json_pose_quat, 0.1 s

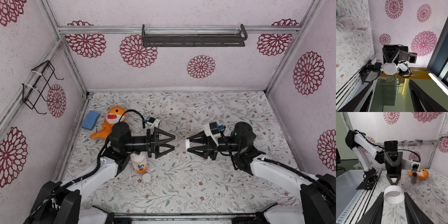R 226 -25 257, -1 100 -2, 100 1 -4, 38. L 228 47 263, 2 -100 -1, 2 -1 100, 66. Camera -130 59 878, 64 0 -77, -1 -100 0
{"right": {"position": [0.226, -0.025, 0.257], "rotation": [0.506, -0.514, -0.497, -0.483], "gripper": 0.038}, "left": {"position": [0.228, 0.047, 0.263], "rotation": [0.705, 0.710, 0.014, 0.000], "gripper": 0.066}}

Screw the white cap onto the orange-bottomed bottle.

{"right": {"position": [0.225, -0.025, 0.264], "rotation": [0.505, -0.506, -0.498, -0.491], "gripper": 0.027}, "left": {"rotation": [0.704, 0.710, 0.014, 0.000], "gripper": 0.065}}
